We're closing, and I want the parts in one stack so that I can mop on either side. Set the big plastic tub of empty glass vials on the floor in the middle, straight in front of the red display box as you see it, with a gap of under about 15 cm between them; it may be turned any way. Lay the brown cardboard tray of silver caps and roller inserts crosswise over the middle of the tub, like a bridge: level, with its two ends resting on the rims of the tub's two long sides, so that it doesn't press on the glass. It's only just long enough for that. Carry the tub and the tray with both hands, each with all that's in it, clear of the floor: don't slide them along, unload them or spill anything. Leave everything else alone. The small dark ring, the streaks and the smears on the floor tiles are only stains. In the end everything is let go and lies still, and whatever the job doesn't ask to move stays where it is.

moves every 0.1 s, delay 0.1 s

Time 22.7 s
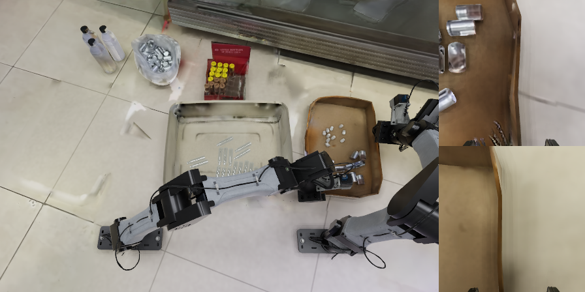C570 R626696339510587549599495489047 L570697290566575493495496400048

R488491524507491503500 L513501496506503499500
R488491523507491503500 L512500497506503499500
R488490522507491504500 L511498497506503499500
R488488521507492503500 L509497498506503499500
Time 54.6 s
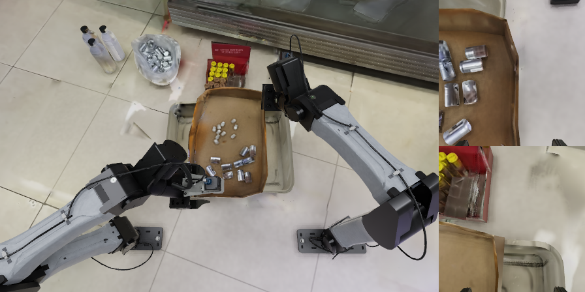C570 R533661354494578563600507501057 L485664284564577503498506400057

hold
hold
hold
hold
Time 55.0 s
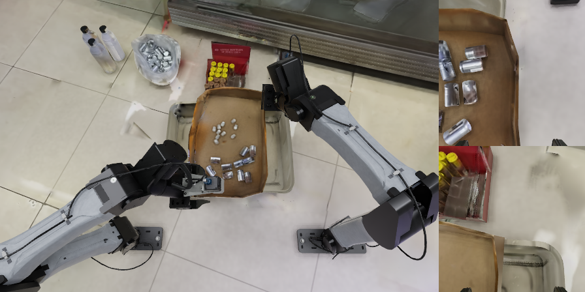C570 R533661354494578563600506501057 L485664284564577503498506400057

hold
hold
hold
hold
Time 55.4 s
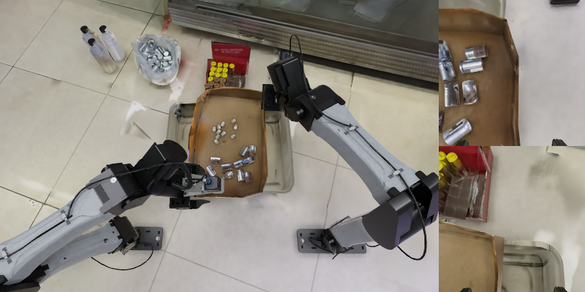C570 R533661354494578563600506501057 L485664284564577503498506400057

done
